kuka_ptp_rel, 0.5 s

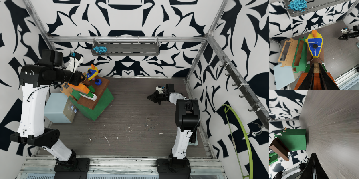R joints -1 116 73 -16 -56 36, 446 -174 103, 30 82 -49, -18 -45 -87, 0. L joints -10 97 137 -88 11 10, 352 214 422, 61 -30 -73, -40 -91 4, 14. Camera -114 -63 914, 62 0 -78, 1 -100 1

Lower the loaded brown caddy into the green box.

L: PTP_REL {A1 0.11, A2 -0.27, A3 -0.64, A4 0.58, A5 0.25, A6 0.32}
L: GRIP(0.0)
